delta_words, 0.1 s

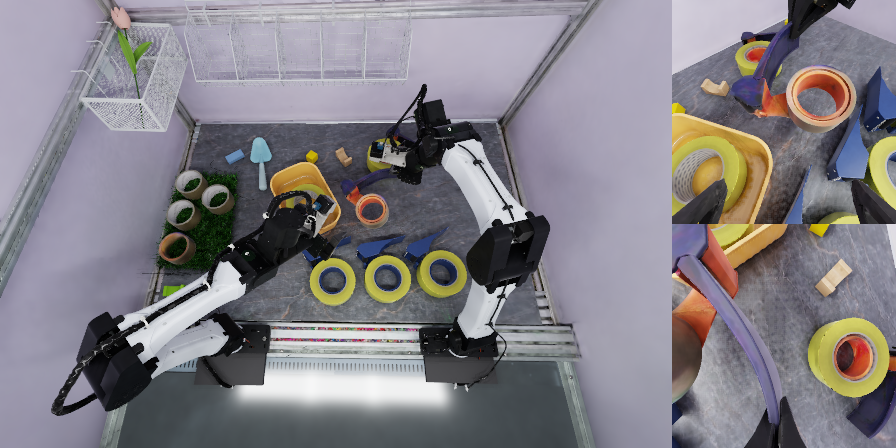R 138 690 434, -41 88 23, 21 -16 97, 3. L -37 674 277, 59 55 59, 70 1 -71, 91. Camera 851, -3 93 38, 100 3 0

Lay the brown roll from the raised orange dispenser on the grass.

R up 9 away 1 tipaway 1 tipleft 1 close 3 L right 25 up 4 away 8 tipaway 3 cw 1 tipright 2 open 1
